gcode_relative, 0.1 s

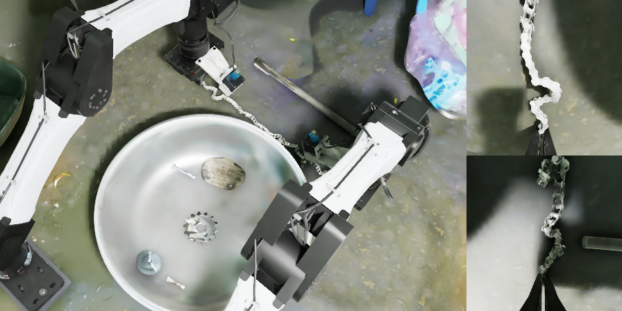R 486 -168 16, -3 8 -100, 100 4 -3, 6. L 487 211 19, -2 -5 -100, -100 2 2, 6. Camera 69 -255 911, 33 30 -89, 66 -75 0

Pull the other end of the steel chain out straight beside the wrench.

T1 G91 G1 X-0.2 Y2.4 Z-0.2 A-0.2 B0.1 C0.1 S0.0
T2 G91 G1 X0.3 Y-1.5 Z-0.1 A0.1 B-0.3 C-0.2 S0.0
